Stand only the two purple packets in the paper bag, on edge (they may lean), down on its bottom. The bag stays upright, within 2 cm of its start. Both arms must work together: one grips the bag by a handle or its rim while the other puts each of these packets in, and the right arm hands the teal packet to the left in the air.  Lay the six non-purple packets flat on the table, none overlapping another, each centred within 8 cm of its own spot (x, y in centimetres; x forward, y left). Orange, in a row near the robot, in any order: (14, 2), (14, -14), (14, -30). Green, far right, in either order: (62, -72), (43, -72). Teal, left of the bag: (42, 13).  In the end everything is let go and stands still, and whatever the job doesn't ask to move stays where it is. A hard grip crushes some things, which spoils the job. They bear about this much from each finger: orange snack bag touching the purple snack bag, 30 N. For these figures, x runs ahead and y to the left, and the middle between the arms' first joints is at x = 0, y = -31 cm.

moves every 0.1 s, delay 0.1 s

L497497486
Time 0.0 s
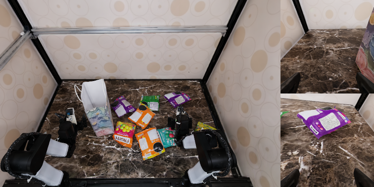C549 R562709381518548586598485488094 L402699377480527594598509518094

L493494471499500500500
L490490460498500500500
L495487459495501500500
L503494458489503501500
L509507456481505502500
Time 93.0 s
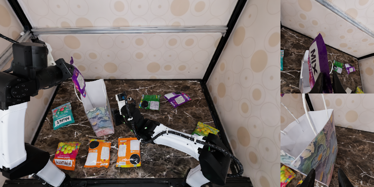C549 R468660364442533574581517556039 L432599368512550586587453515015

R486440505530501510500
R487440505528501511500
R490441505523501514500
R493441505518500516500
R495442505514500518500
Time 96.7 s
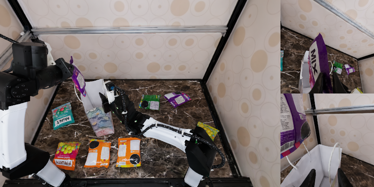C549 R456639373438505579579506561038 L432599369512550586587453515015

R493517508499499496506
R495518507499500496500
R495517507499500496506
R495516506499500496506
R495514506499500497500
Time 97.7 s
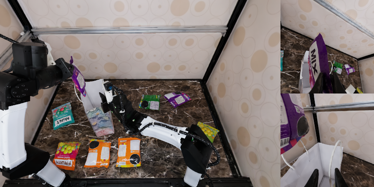C549 R454642375438507578579504561028 L432599369512550586587453515015

hold
R500498500501499500506
R500498500
R500498500500500501506
R500498499
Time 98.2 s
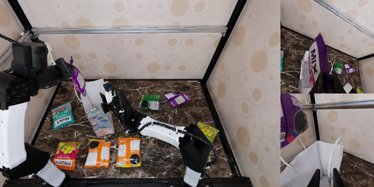C549 R454644376438508578579503562022 L432599369512550586587453515015

R500498499500500501506
R500498500
R500498499500500501506
R500498499
R500498499500500501506
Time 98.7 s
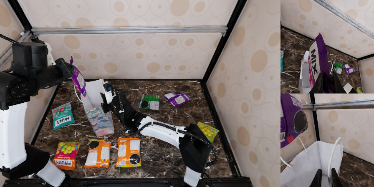C549 R454644376438508578579503562017 L432599369512550586587453515015

hold
R500498500500500500506
hold
R501498500500500500506
hold
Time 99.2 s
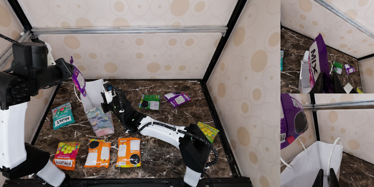C549 R454644376438508578578503562011 L432599369512550586587453515015

R500500499500500500506
hold
R501500500500500500506
hold
R501500500500500500506
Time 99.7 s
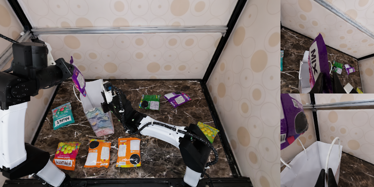C549 R454643376438508578578503562006 L432599369512550586587453515015

hold
R500500499500500500506
hold
hold
L503499501501499499500
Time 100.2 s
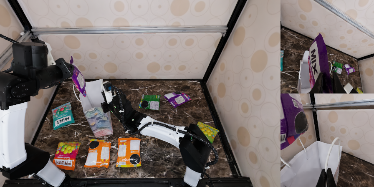C549 R454643376438508578578503562003 L432599369512550586587453515015

L505498503503498498500
L507513505500499502500
L506522505498501505500
L502518501499502505500
L501517502500503507500
